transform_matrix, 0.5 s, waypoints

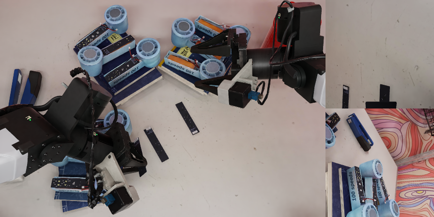R 331 -84 212, 12 96 -26, 47 18 86, 73. L 172 38 110, -6 -67 -74, -41 70 -59, 19. Camera -2 -3 711, 44 -2 -90, -2 -100 1
right matrix: -0.874 0.472 0.116 0.331 0.224 0.178 0.958 -0.084 0.432 0.863 -0.261 0.212; gripper: 0.073
left matrix: -0.910 -0.409 -0.063 0.172 -0.267 0.696 -0.667 0.038 0.317 -0.590 -0.743 0.110; gripper: 0.019

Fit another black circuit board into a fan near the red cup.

right matrix: -0.983 0.180 -0.020 0.303 -0.007 0.074 0.997 -0.055 0.181 0.981 -0.072 0.227; gripper: 0.074
left matrix: -0.955 -0.267 -0.127 0.199 0.019 0.374 -0.927 0.042 0.295 -0.888 -0.352 0.172; gripper: 0.000
